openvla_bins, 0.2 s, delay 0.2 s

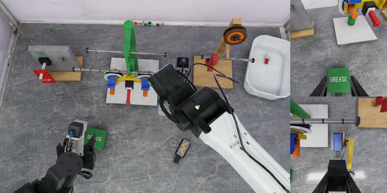R 88 7 652, 3 -12 99, 100 6 -2, 22. L -173 119 683, 18 -56 81, 97 21 -8, 36. Camera 817, 0 -33 -94

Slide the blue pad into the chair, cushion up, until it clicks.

129 132 131 126 130 126 30 102 115 117 128 127 124 99
